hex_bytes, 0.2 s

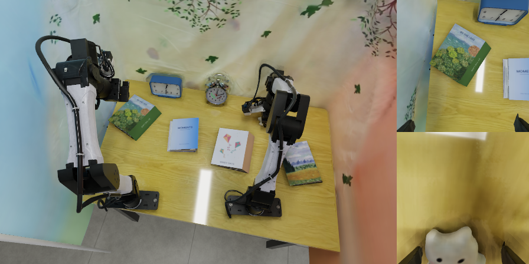R 304 935 578, 1 100 0, 1 0 100, 74. L -279 642 488, 2 89 45, 100 0 -4, 92. Camera 952, 0 88 48, 100 0 0

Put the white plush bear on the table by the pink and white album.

8057FD80680D803803425800800800800800800000
